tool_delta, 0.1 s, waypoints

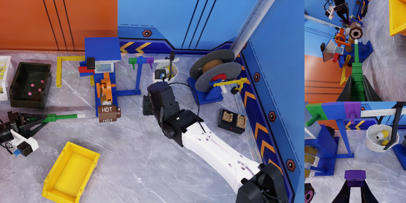R 96 674 425, -13 61 78, 99 4 14, 20. L -263 724 330, 86 14 50, 6 93 -35, 20. Camera 847, 12 85 51, 99 -14 0

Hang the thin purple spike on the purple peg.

R531502498498516497488 L500500500500500500486
